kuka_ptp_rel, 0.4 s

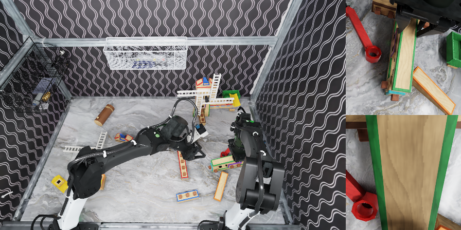R joints -12 96 72 -63 5 68, 296 -383 93, 1 -8 -100, -98 -17 0, 32. L joints -46 125 105 -22 30 1, 288 -215 163, -1 -82 -58, -91 -23 34, 45. Camera -101 -108 914, 62 1 -79, 1 -100 -1

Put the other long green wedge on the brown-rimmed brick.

R: PTP_REL {A1 -0.03, A2 0.17, A3 -0.51, A4 0.69, A5 0.00, A6 -0.02}
R: GRIP(0.2)
L: GRIP(45.7)
